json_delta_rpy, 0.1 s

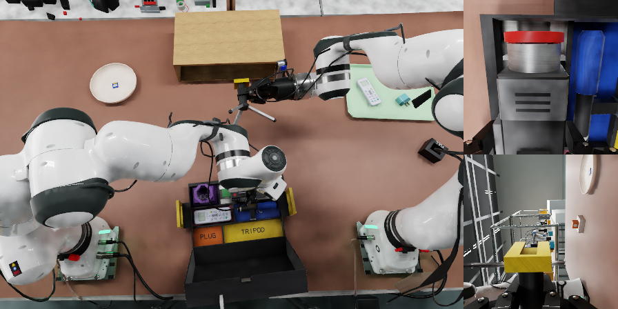R 431 -21 245, -13 99 0, 0 0 -100, 27. L 153 -34 45, -2 16 -99, -99 -10 0, 79. Camera -57 17 1048, 33 0 -94, -2 -100 0

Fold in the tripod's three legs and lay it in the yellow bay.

{"right": {"grip": 0.00}}
